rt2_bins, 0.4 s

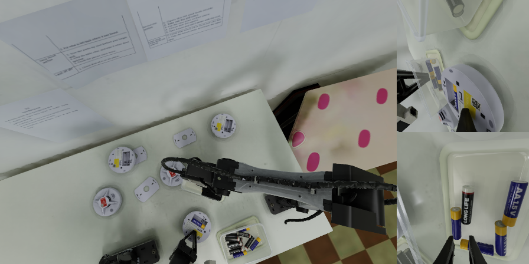R 131 -34 46, -15 19 -97, 78 -58 -23, 20. L 10 75 49, 48 -57 -66, -40 53 -75, 0. Camera 155 -6 746, 26 -8 -96, -34 -94 -1

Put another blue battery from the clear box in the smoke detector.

0 128 128 126 128 128 128 198 128 128 128 128 128 128 255
